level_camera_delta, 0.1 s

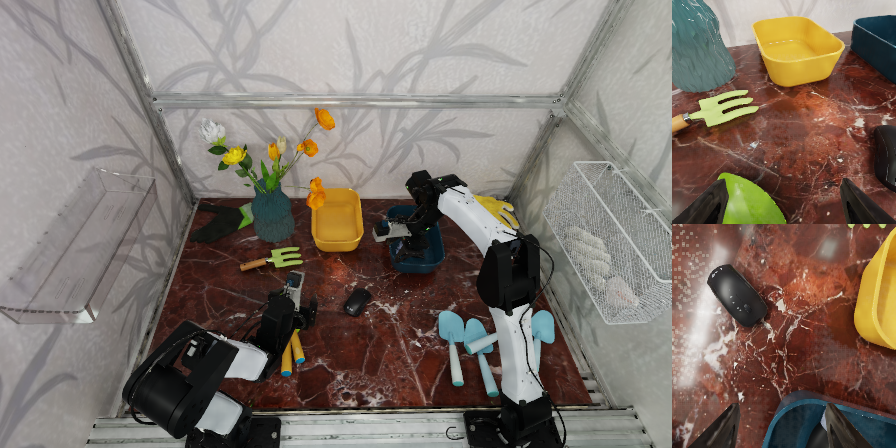R 171 766 578, -45 89 -8, -26 -4 97, 61. L -84 811 465, 23 40 89, 97 1 -25, 78. Camera 900, 1 75 66, 100 -1 0

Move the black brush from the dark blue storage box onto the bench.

R536493550504544503494 L560501479506528496498
